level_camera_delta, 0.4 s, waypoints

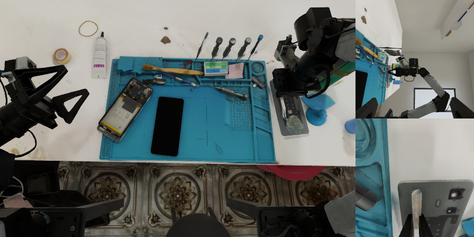R 288 572 244, 0 100 -2, 100 1 8, 10. L -206 393 188, 81 0 59, -1 -100 2, 94. Camera 587, 0 96 29, 100 0 0

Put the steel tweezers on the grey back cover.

R501496504501500499495 L500500500500500500501
